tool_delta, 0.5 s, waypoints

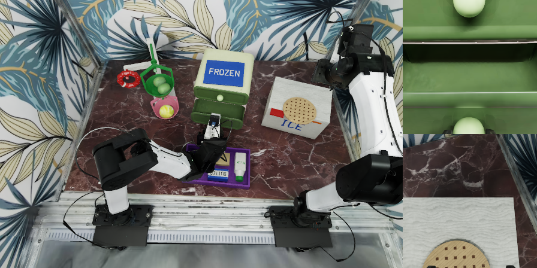R 387 556 510, 19 77 60, 95 1 -32, 50. L 35 728 431, 20 26 95, 98 1 -21, 23. Camera 844, -2 88 48, 100 2 0

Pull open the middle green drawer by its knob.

R500500500500500500501 L497497489499500500494
